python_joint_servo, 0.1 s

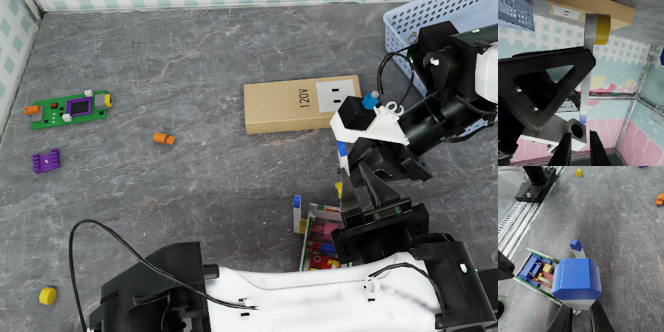R joints 19 114 85 -67 -54 -86, 294 -66 132, -30 75 -59, 95 27 -15, 17. L joints -77 129 107 -78 -82 70, 256 -62 201, 95 26 -14, -29 94 -16, 18. Camera -1 5 713, 47 11 -88, 6 -99 -9
right.servo_j([0.325, 1.983, 1.478, -1.163, -0.941, -1.507])
right.gripper.move(0.017)
left.servo_j([-1.350, 2.254, 1.866, -1.361, -1.428, 1.229])
left.gripper.move(0.018)

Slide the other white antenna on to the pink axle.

right.servo_j([0.325, 1.982, 1.478, -1.163, -0.940, -1.507])
right.gripper.move(0.011)
left.servo_j([-1.354, 2.273, 1.871, -1.400, -1.420, 1.211])
